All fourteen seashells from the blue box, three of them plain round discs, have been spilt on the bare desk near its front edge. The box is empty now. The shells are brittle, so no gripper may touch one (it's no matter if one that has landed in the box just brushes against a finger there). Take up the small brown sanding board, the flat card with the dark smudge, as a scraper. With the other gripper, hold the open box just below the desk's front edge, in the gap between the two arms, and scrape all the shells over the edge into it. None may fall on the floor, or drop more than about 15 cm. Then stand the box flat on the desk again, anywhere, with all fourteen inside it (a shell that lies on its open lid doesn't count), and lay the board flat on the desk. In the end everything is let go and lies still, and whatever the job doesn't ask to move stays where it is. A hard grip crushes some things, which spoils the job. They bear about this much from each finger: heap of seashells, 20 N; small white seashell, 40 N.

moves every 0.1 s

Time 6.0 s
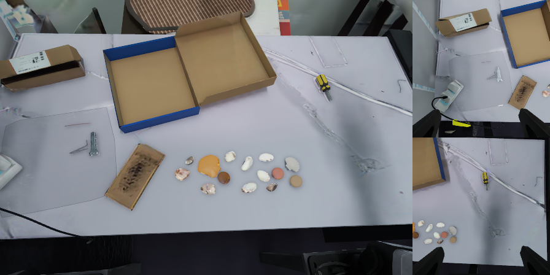C565 R591568308495588547600503505092 L412571297498588548600499506092

R492501499499499502460 L505506498498502500500
R484502497497499504460 L509512497497503501500
R471505495494498508460 L517523493494505501500
R460507492492498512479 L523528491493507502500
R458507490491499514488 L524525490495507503500
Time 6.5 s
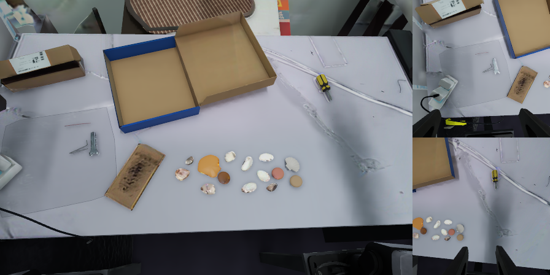C565 R585569308491589544599506509034 L417579296501592540600499500092

R455506488490500516500 L523523489496507503500
R453506487489500517500 L522524489496506503500
R451507487488500518500 L523526489495506503500
R464505489490501514500 L515517493498503503500
R464505488490501514500 L515517493498503503500
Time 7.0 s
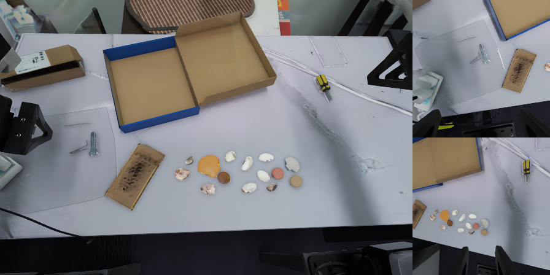C565 R568571306474590534597523511033 L428592292504596529599500486092

R461506487489500514500 L517519493498504503500
R452508486488499516500 L523526489495506503500
R464507489489500513500 L517518492497504502500
R464507491489500514500 L515519493497503502500
R460505492490500515500 L517522493496504502500
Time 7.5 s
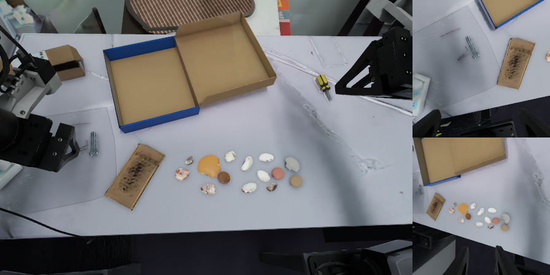C565 R555573302462589524592536511033 L436601289504597522597502477092

R452506491490499516500 L522530490493506502500
R461503494492499513500 L517521493495504502500
R461502496492500514500 L516524494494503502500
R458502497492500515500 L518527494493504503500
R451504495490499517500 L523535490491506503500
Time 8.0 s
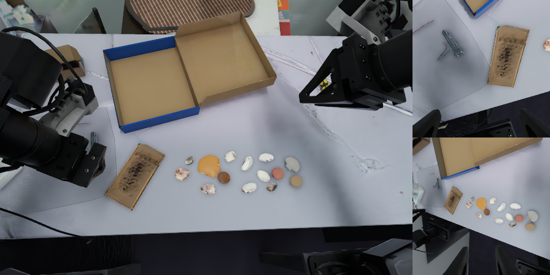C565 R541575299450585514587549509033 L445611286504599514594501467092

R461502496492499514500 L516526492493504502500
R461501497492500515500 L515524493494503502500
R458500496492500516500 L517524493494504502500
R450502493491498517500 L521531490491505503500
R460500495492498514500 L515525490492504502500
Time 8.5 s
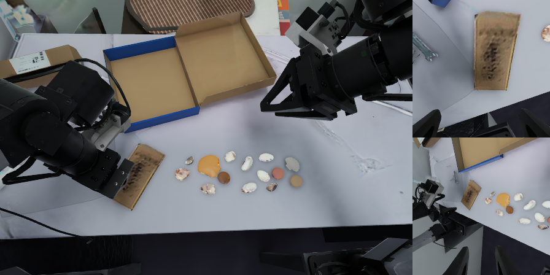C565 R527578297438579505579561507033 L453621284501600505591501458092

R463499498493499513500 L509517493495501502500
R466498498493500513500 L506510494497500501500
R466499497493499513500 L505509493496500501500
R468499495493498512500 L504510492495500502500
R473498497494499511500 L502510492495500502500
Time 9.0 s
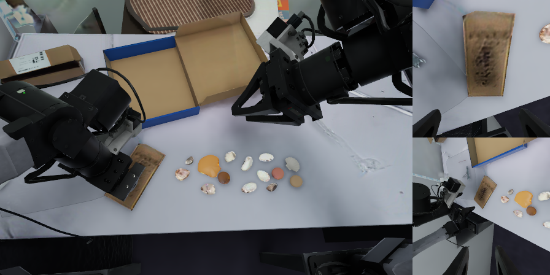C565 R517579296431572499572569503033 L456625284501600504590501456092

R477497498495499509500 L501508492495500501500
R480497498496499508500 L500506492496500501500
R482497498496498507500 L499505492496500501500
R483498497496498507500 L499505492496500501500
R483499497495498507500 L499504492496500501500
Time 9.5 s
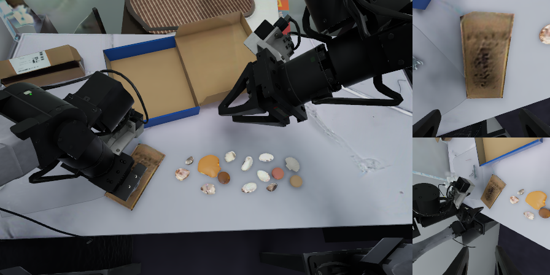C565 R513579296427568497568573502033 L456625284501600503590501456092

R483499496495498507500 L499504492496500501500
R486499497496498506500 L499504492496500501500
R489498497497499505500 L499503493496499501500
R492497497497499504500 L499501494497499501500
R492498497498499504500 L499500495
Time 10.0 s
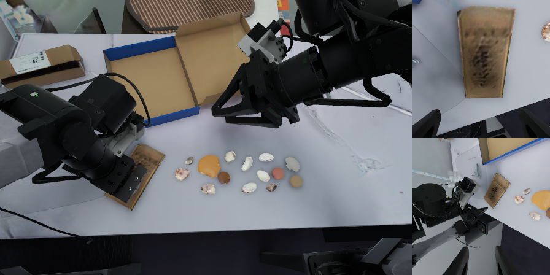C565 R510579295425566496566575500033 L456627283500600502590501456092

R493497497498498504500 L499499495
R493497497498498504500 L499499496
R495497498498499503500 L499499498
R496499499
R498500499
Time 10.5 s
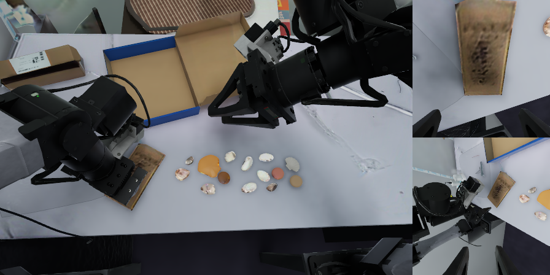C565 R509578295423564494564577500033 L456627282499600500590500457092

hold
hold
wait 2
L501505500
L501510499
L502522498
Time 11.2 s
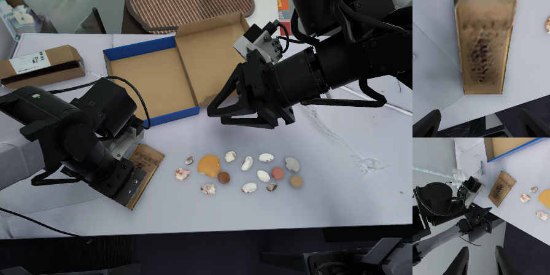C565 R509578295423563494564577499033 L456628281499600498590500456092

L503530498501501499500
L504527502
L506523506504501498500
L507520510505500497500
L506520509505500497500
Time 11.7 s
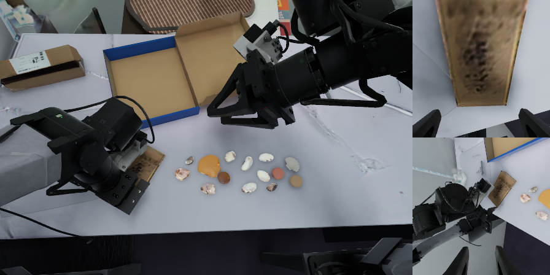C565 R509578295423563494564577499033 L455636278498600496590500456092

L505518508504500498500
L505515508504500498500
L505510508504500498500
L504510506503500498500
L503511505503500498500
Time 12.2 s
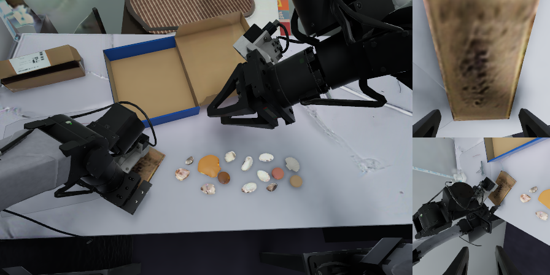C565 R509578295423563494564577499033 L456641279499600498590500456092

L503513504
L503512504
L503509505503500498500
L503506506503500498500
L503506505
L503506504
L503506504
L503506504
L503506504
L503505504
L503505504
L503505504
L502505504
L502505504
L503505504
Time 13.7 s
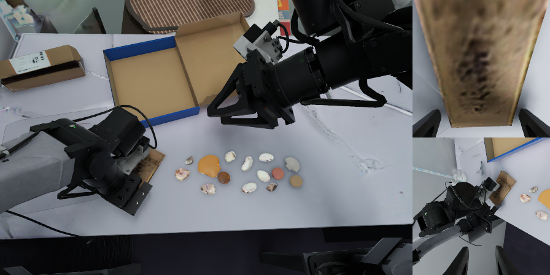C565 R509578295423563494564577499033 L456643279499600497590500456092

L503503504502500499468
L502501504502500499468
L504495500501501497483
L504489497501501497487
R495504500 L505477493500499496487
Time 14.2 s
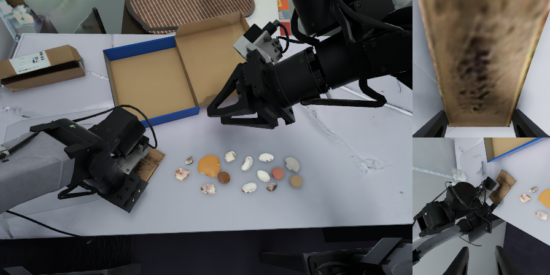C565 R509578295423564494564577499033 L455643279498600499590501456074

R491508500 L506464490501498494487
R480516499 L506460491500495490490
R470522501 L506459495499491487490
R473517504 L505470497498492489490
R471516507503501502500 L503475498497490488490
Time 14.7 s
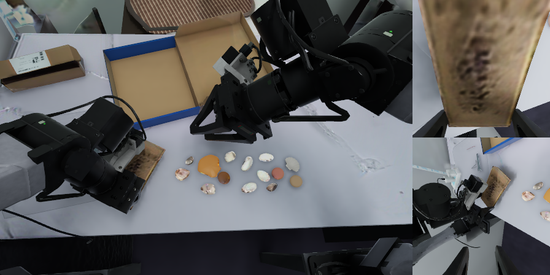C565 R502587292425566490566575498033 L458635277509600498592491462074

R468515509504502503500 L505476499497489485490
R470514508504502503500 L505475501499490486490
R467518506503502503500 L507473503499489484490
R465519507503503503500 L509473502499489483490
R468515508504503504500 L508474503499490484490
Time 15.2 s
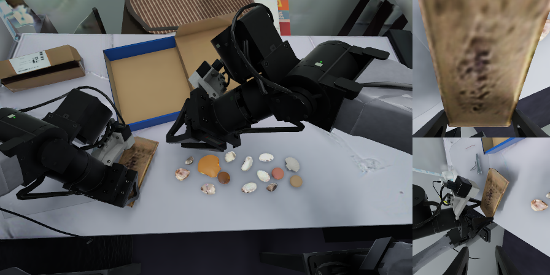C565 R491596291426566490567575499033 L459631276525597495594474476074

R469514507504502504500 L508473503500490484490
R472511508504502504500 L509474502500491485490
R473509509504502504500 L508475502500491485490
R478507508503502503500 L507477502500493488490
R481504507503502504500 L507476502500491486490
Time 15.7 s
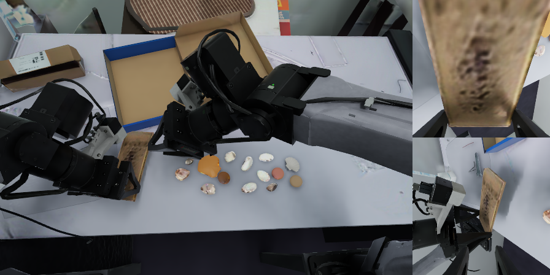C565 R483603291426566491567575499033 L461628277540592497591460487074

R483501507503502504500 L507475502499490484490
R484500507503502504500 L507475502500490484490
R488500506503501503500 L507477501500491485490
R491498506503501503500 L508478499500492485490
R493496506503501503500 L507479499499491485490
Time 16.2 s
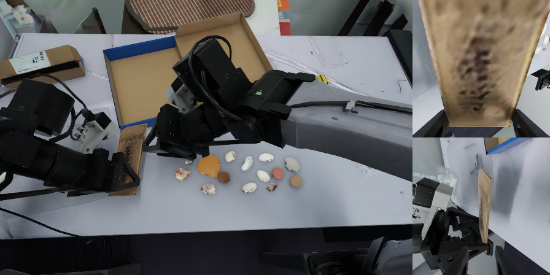C565 R480605291425565492566575499033 L463623278553585500585447499074

R494495506502501503500 L506482500500493488490
R494496505502501502500 L505483501501494489490
R494496505502501502500 L505484501501495489490
R495496505 L504485501502496491490
R496496504 L504486502503497494490
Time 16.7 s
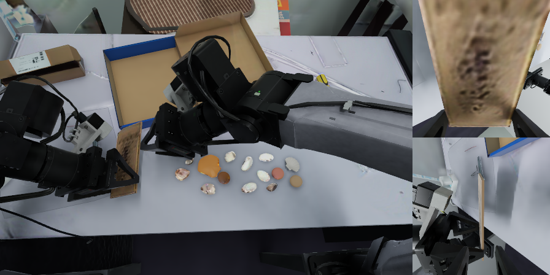C565 R479605292424565493565576499033 L464621277561579500579439508074

R497495503 L503487502504499495490
R497495502 L502488502505499496490
R498496501 L502489502505500496490
R498496501 L502489502505500497490
R498497501 L501491502504500497490
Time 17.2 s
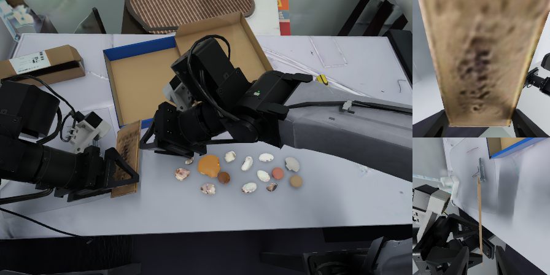C565 R479604292424564494565576499033 L465619277563578502577437507074

R499497501 L501495502
L500497502
hold
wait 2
R496504500
R491508499
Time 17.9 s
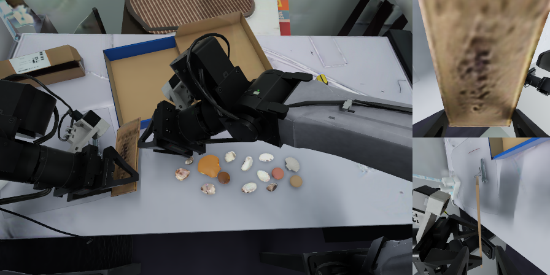C565 R478604293424564494564577499033 L465618277564577503576436507074

R486512499
R484513499
R485511500
R487507502
R489505502
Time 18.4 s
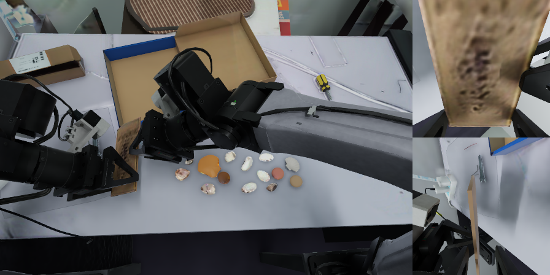C565 R473610291424565493565576499033 L465618277564577503576436506074

R493502503
R494502502
R494503501
R492505501
R492506500
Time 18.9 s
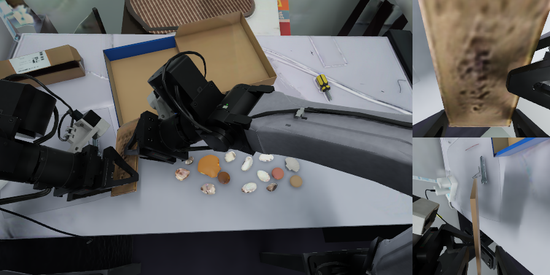C565 R470611292424564493565576500033 L465618277564577503576436506074

R494505501
R497502501500500501467
R498500502501500501467
R499499502501500501487
R502503501
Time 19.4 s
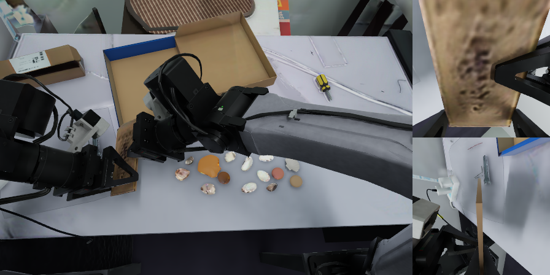C565 R469611292423563493563577500003 L465618278564577504576436506074

R502503501
R502503501
R502503501
R502503501
R502503500
R501503500
R501503500
R501503500
R501503500
R501503499
R501503499
R501503500
R501503500
R501503500
R501503499
R501503500499500499506 L500500500500499501519
R501503500 L500501500500500500519
R501502499 L500501500500499500514
R501498497 L499503499
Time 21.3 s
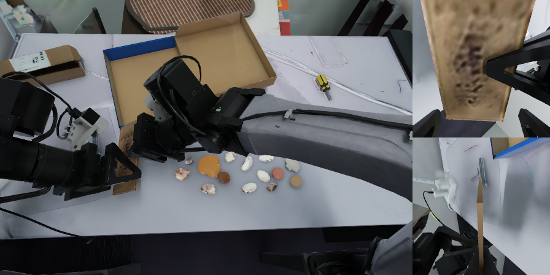C565 R469613292424565494565576500003 L465618278564576504576436507091

R501495497 L500503498
R501496498 L500503498
R501495497 L496498498
R501495497 L491493498
R512490498 L485487500500503502495
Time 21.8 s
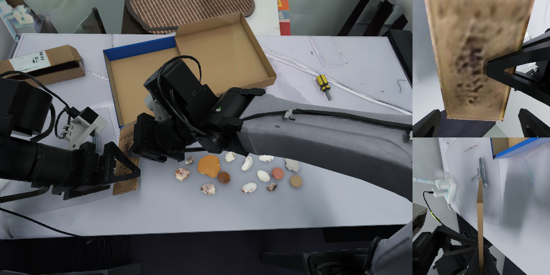C565 R469613292424565494565576500003 L464617279564576506576436507091

R523486499 L480480504501507504495
R534479498500499500500 L483485507501511506492
R541470503 L487497507498514509492
R543465504503498501500 L490507505496516510492
R545471503504495497500 L491509508497517511492
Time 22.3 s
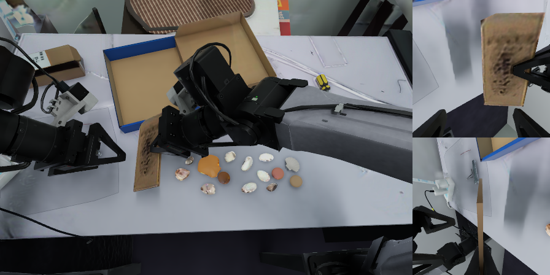C565 R481607294425566495566575498003 L459611286559580504580441495077

R546479501504493492500 L491508511499518512492
R543486499503492489500 L492508510499517512492
R544485501504491487500 L492509511499518512492
R545480503507491485500 L492510511498519513492
R542478504508491486500 L492510509498517512492
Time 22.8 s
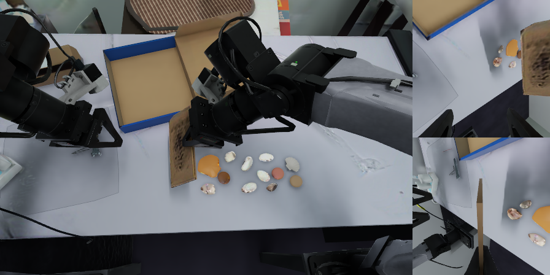C565 R497605295436577492577564505003 L456611296549587499585452478062

R545479505508491484500 L491511510498518512492
R549482505508491482500 L491511510498518513492
R547485505508492483500 L491510509497517512492
R550487504507492481500 L494512508497518512492
R552486504507492480500 L496513507497519512492
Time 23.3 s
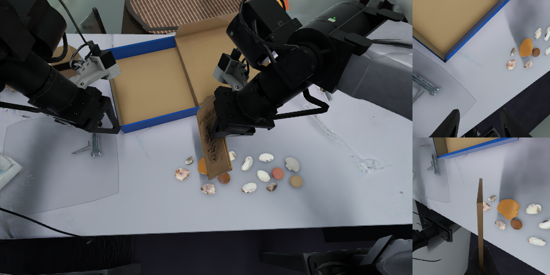C565 R509602298451587493586549515003 L454612304538592497585463462049

R548484504507492482500 L498514506497518511492
R551486505508492481500 L502516506498519510495
R553487504507491479500 L505517505499519510500
R550486504507492481500 L506516504499518509500
R551484505507492481500 L509517506500519508500
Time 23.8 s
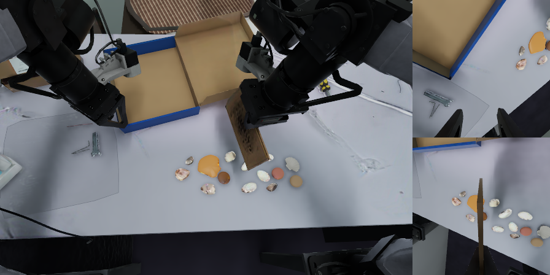C565 R526599301472596497592528527003 L457615311528596495578475442042

R554485505507492479500 L509518509501520508500
R551484504506492480500 L509518510501518508500
R552482505507492480500 L510519512502519508500
R554482505507492479500 L511519515504519508500
R551482504507492480500 L509518515504518507500
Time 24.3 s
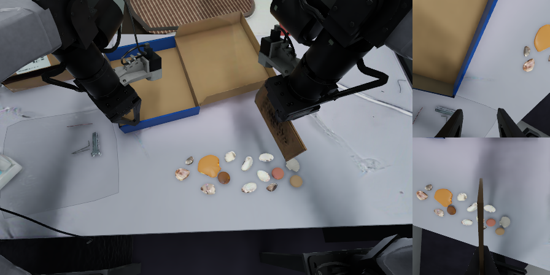C565 R541598305493600502593506535003 L463618316520598496565483426042

R553480504507492480500 L510519516504519507500
R555478504508492479500 L511520516504520508500
R552479504507493480500 L510520516504518508500
R549480503507493481500 L510520513503517507500
R543482501505493483500 L507518512502515507500
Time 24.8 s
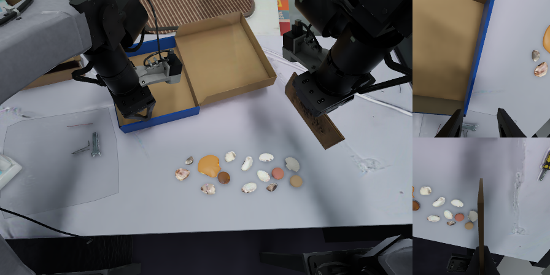C565 R555594308511599510590485542003 L468621322515599500550492414042

R539484500504494484500 L505516511502513506500
R536487498503495486500 L504516509501512506500
R532489497502496487500 L503516506500510506500
R527491495501497489500 L502515506500508505500
R524491496501498490500 L502515505499507505500
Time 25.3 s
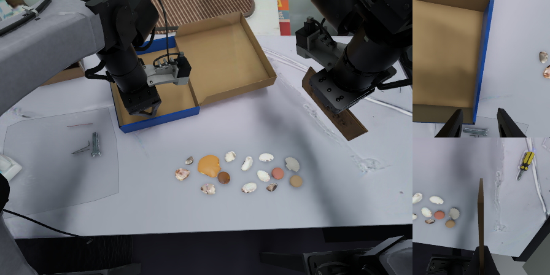C565 R563592310521597515585474546003 L470622325512599503541497409042

R523492495501498491500 L501515504499507505500
R523491495501498491500 L502515504499507505500
R523491495502499491500 L502516503499507505500
R521491496502499492500 L502515503499506504500
R518492496501499493500 L501514503498505504500
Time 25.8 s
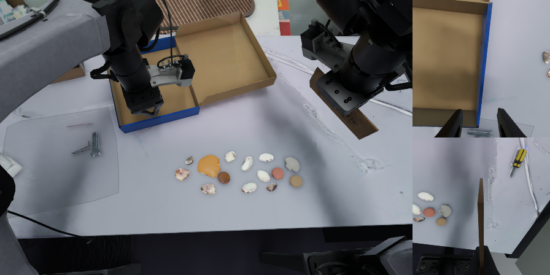C565 R567592310526595517583469547003 L472623326511599504537500407042

R515492497501499494500 L499514502498504504500
R513493497501500495500 L499514501498504504500
R512493496501500495500 L499514500497503504500
R511493496501500495500 L498514499497503504500
R511493496501500496500 L499512499497502503500
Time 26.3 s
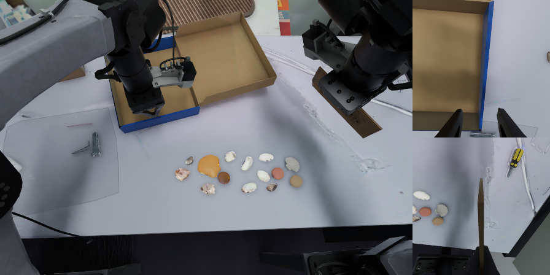C565 R568591310528594518582467547003 L472625327509600503535500406042

R510494496501501496500 L499507499498502502500
R508496495 L499502499
R505499496
R502501497
R501501498
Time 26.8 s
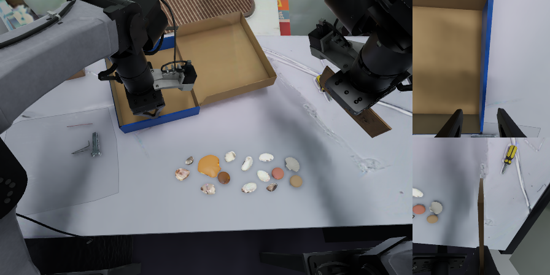C565 R570590309531593518581464547003 L472626327508600502534499406042

hold
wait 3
L501504499
L502508499499500502500
L506519499498501503500
L508526500498502504500
